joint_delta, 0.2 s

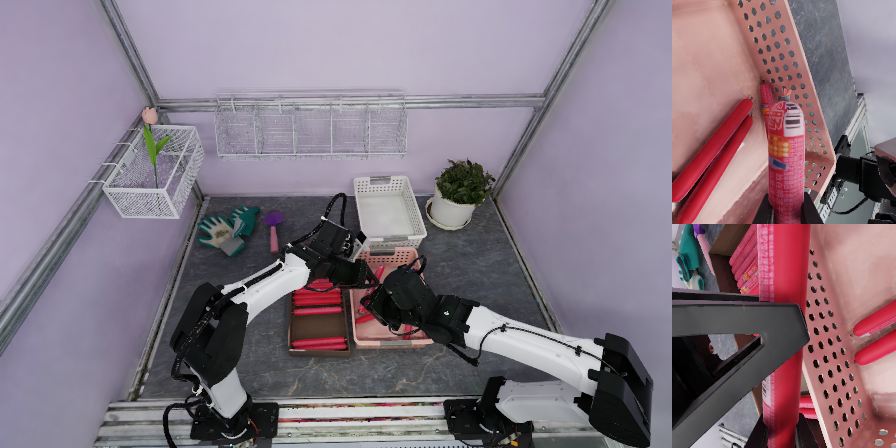R joints 53 74 49 -19 2 81, 228 -14 146, 47 56 -68, -29 -63 -72, 16. L joints -36 99 71 -25 39 -29, 283 -38 149, 1 -79 -61, -36 -57 74, 16. Camera -113 67 870, 64 -1 -77, -2 -100 0

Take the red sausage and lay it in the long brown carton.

R498500502498499499496 L500502504497500500495
